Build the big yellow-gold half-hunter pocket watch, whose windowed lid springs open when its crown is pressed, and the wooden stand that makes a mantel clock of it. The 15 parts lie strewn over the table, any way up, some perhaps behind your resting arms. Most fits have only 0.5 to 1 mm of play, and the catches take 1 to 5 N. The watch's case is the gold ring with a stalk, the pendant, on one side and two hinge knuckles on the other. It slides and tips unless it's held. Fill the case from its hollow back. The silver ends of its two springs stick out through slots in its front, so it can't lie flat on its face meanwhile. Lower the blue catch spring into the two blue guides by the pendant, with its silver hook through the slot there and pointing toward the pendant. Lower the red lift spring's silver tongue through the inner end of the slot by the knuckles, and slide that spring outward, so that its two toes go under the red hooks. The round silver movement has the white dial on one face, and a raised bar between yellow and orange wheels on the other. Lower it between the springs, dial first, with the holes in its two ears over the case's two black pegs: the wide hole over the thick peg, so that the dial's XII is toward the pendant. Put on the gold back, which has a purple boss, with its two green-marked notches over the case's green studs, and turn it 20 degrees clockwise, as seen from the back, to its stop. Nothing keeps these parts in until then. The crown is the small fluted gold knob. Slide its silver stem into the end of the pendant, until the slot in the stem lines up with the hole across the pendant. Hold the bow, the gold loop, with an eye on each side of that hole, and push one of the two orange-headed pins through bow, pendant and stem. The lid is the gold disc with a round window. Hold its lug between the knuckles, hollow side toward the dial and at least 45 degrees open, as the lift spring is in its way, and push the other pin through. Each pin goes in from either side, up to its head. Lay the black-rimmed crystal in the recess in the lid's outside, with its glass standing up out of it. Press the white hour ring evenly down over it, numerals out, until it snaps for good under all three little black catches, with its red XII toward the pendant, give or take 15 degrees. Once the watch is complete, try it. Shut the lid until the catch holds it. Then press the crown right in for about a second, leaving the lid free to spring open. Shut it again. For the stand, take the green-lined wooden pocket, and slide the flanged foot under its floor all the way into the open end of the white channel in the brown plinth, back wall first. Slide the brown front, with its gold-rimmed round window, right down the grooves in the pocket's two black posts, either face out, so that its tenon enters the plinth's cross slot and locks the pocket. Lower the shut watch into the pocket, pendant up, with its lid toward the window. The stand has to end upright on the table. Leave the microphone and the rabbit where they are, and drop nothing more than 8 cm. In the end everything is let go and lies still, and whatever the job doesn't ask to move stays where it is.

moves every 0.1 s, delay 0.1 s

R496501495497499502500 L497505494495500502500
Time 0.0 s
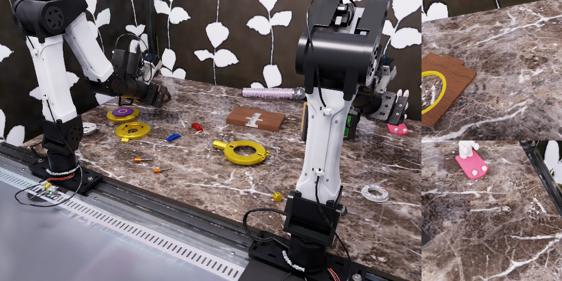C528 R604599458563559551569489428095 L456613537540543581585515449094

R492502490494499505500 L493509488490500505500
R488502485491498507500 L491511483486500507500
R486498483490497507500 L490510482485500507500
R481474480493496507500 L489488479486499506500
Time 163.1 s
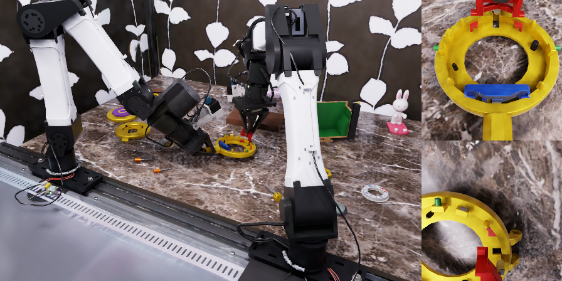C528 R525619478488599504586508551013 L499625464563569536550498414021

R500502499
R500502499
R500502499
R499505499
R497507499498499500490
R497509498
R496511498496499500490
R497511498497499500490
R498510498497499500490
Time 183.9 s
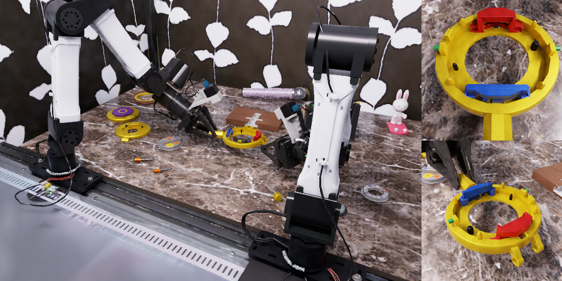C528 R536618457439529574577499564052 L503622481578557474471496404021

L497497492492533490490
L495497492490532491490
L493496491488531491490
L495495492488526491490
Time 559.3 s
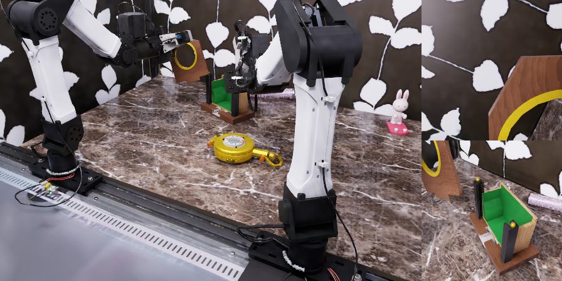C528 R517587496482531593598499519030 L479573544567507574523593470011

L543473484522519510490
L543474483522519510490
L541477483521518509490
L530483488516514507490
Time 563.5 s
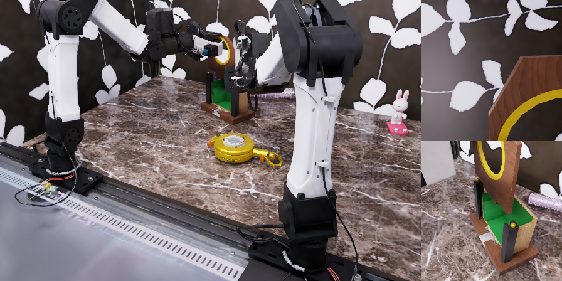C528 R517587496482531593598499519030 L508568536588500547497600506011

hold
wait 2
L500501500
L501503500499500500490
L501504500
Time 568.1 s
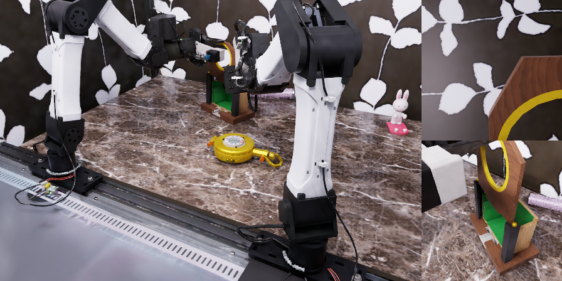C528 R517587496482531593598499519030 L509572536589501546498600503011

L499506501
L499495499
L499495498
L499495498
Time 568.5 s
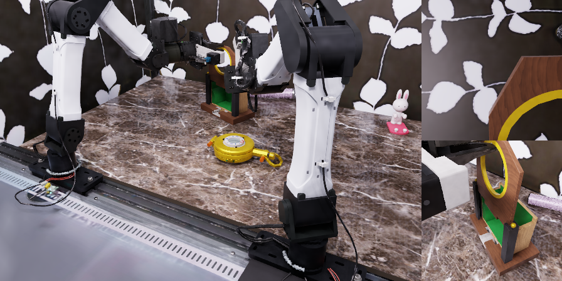C528 R517587496482531593598499519030 L509576537588504547496600499011

L497494497502500500514
L494494496502500500511
L495493496502500500517
L496487497504500498507
L497481499506500497511
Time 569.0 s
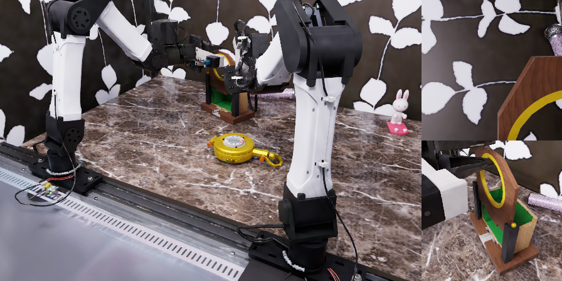C528 R517587496482531593598499519030 L509579537588509546493600495026

L498479500507500496507
L500481500507500496508
L502483499507500495505
L502486499507500495508
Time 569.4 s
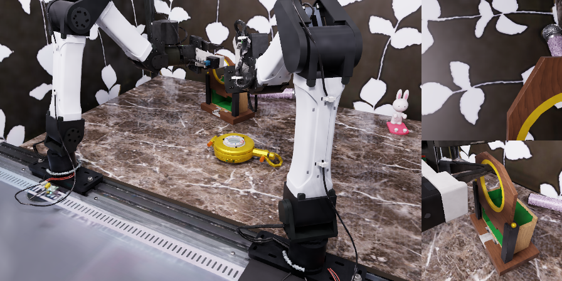C528 R517587496482531593598499519030 L509580537588509546492600494038

L502489500507500495506
L502492501507500496508
L502495500506500496505
L501497500506500496508
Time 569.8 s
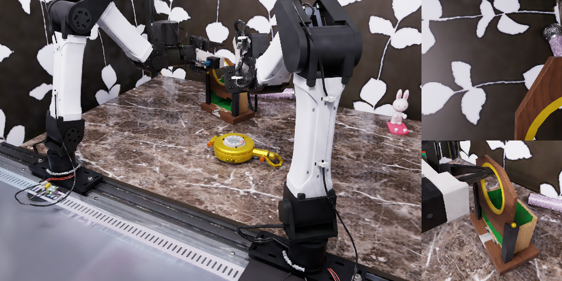C528 R517587496482531593598499519030 L509580537588508546493600495048

L501497500506500496506
L501498500506500496508
L501498500506500496505
L501497500506500496508
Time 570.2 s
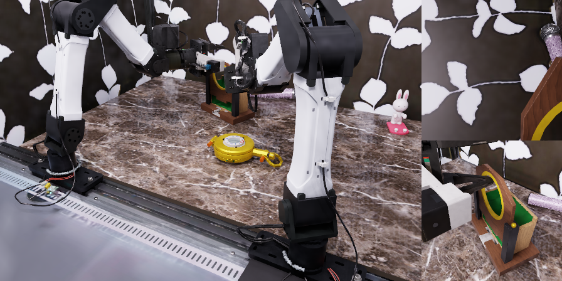C528 R517587496482531593598499519030 L509583537588509546493600495058

L501496500506500496505
L502495500506500496508
L501495500507500496505
L501495500506500496508
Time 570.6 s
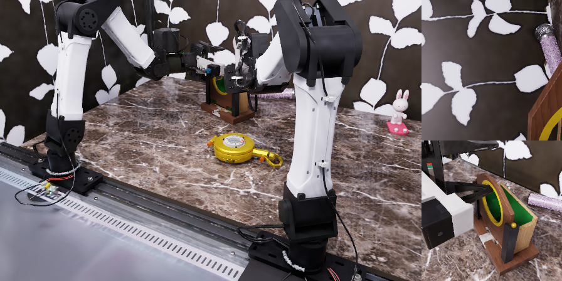C528 R517587496482531593598499519030 L510586537588509546493600495068

L501496500506500496505
L502496500506500496508
L502496500507500496506
L501496500507500496508
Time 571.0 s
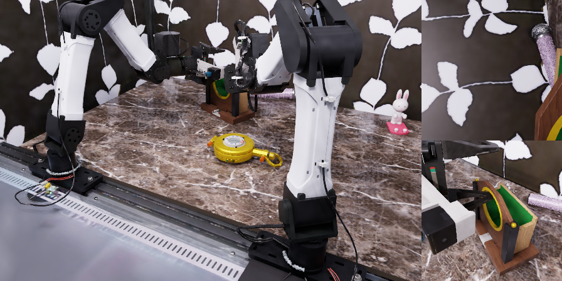C528 R517587496482531593598499519030 L510588538588509546493600495077

L501497500506500496505
L501499500506500496508
L501499499506500496506
L500497499505500497500
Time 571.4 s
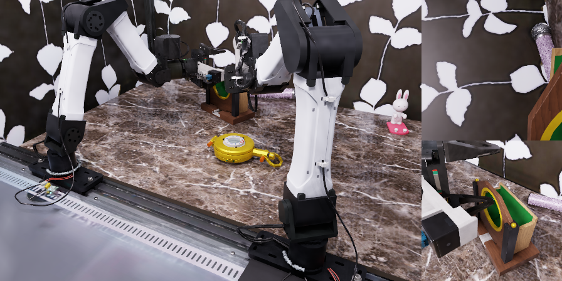C528 R517587496482531593598499519030 L510590538588508546494600496087

L500494499505500497500
L500491499506500497500
L501490499506500497500
L500491499505500497500
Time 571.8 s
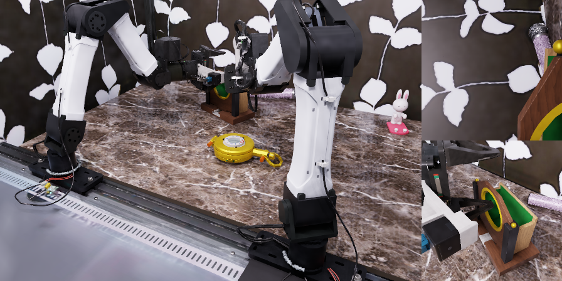C528 R517586496482531593598499519030 L510591538588508546493600496089

L500491499505500497500
L500493499505500497500
L500495499504500498500
L500497500
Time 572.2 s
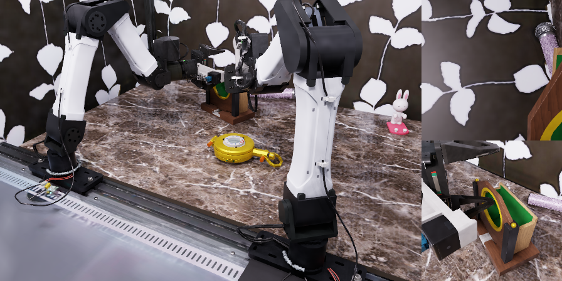C528 R517586496482531593598499519030 L510590538588504547496600499089

hold
hold
hold
hold
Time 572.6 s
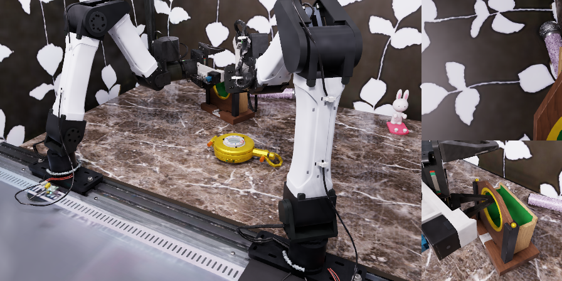C528 R517586496482531593598499519030 L510589538588502547497600501089

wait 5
L497500498
L493499496500501499500
L486498493
L480494490
L478488490
L479478491504500496500
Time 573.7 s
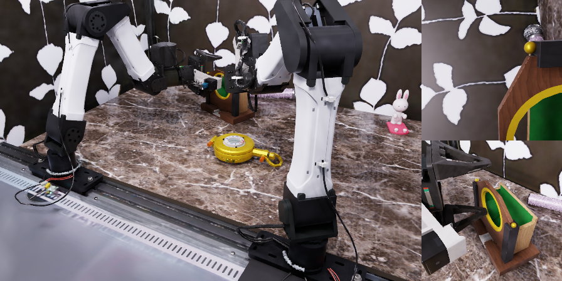C528 R517586496482531593598499519030 L506595535588508546493600497089

L483473493505500495500
L487474493505501496500
L488478494504501496500
L488481495503500497500
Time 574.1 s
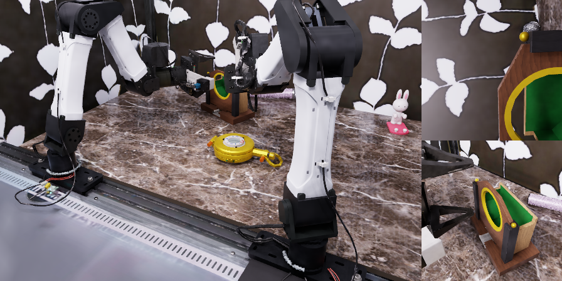C528 R517586496482531593598499519030 L501593533588507547494600498089

L489482495503500497500
L489481495503500497500
L490481496503501497500
L493482497504501497500
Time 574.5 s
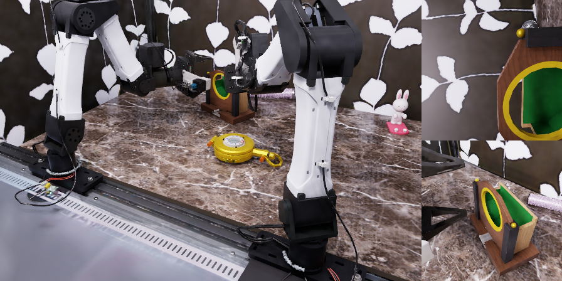C528 R517586496482531593598499519030 L499593532588507547493600497089

L495482498504501497500
L497484498503501497500
L497483498503501497500
L497483499504501497500
L497483499504501497500
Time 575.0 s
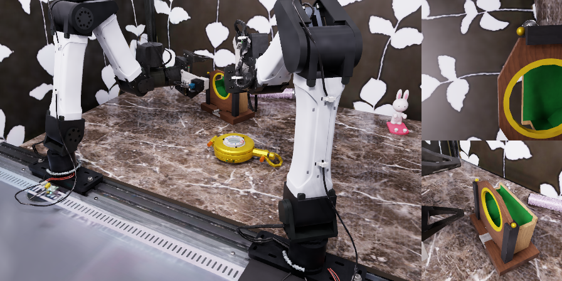C528 R517586496482531593598499519030 L498593531588507547493600497089

L498485499503500497500
L499490499502500498500
L500496499
hold
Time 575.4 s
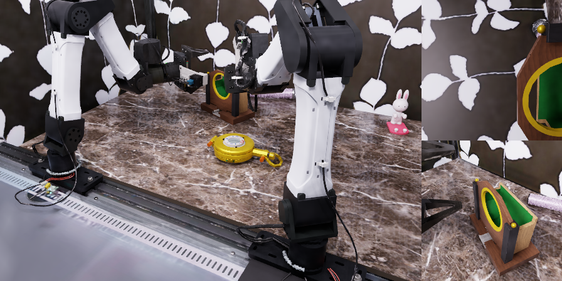C528 R517586496482531593598499519030 L497589531588503547496600501089

hold
hold
L500507503499497501460
L500512506498494502460
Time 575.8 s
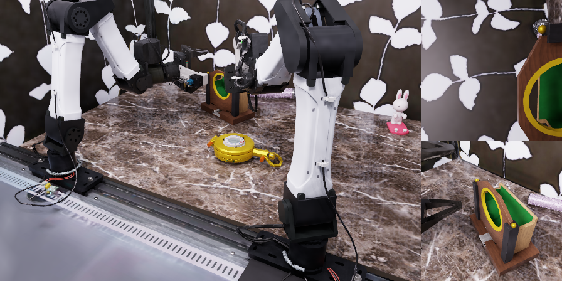C528 R517586496482531593598499519030 L497589531588503547496600501080

L503524507496492504460
L505535507494491506460
L507546506493491508460
L507550507492491508478
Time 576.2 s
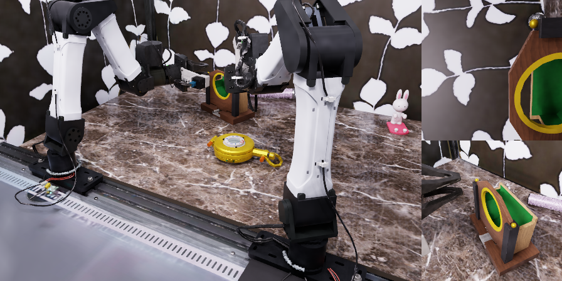C528 R517586496482531593598499519030 L498592532586506551494600498011

L505548509493490508500
L505545509493489508500
L506540509494490507500
L507535509495491506500
